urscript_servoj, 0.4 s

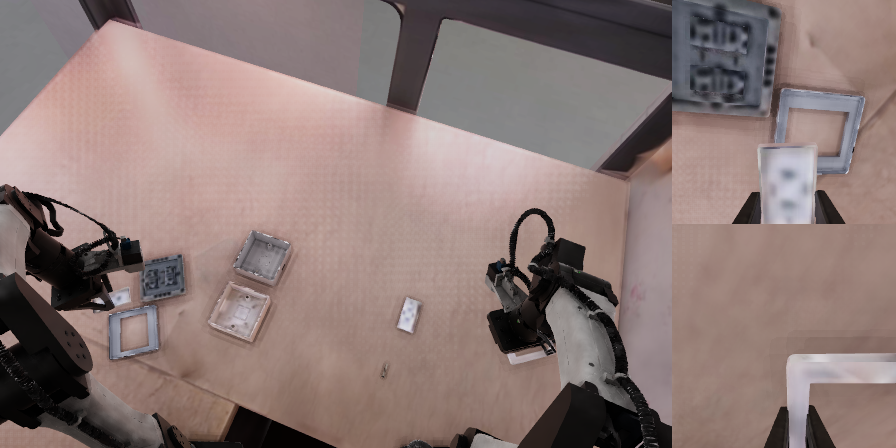R joints -23 84 51 -58 1 -37, 209 -321 54, -2 0 -100, 25 -97 0, 10. L joints 35 110 85 -80 8 103, 256 383 83, -12 -26 -96, -90 -37 22, 32. Camera 21 -5 839, 46 -1 -89, 2 -100 2
servoj([-0.4045, 1.4669, 0.8945, -1.0132, 0.0125, -0.6541]) # right
rq_move(227) # right
servoj([0.6152, 1.9186, 1.4871, -1.3961, 0.1452, 1.7963]) # left
rq_move(169) # left

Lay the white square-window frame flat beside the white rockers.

servoj([-0.4045, 1.4337, 0.9325, -1.0631, 0.0168, -0.6542]) # right
rq_move(255) # right
servoj([0.6152, 1.9186, 1.4871, -1.3961, 0.1442, 1.7963]) # left
rq_move(207) # left
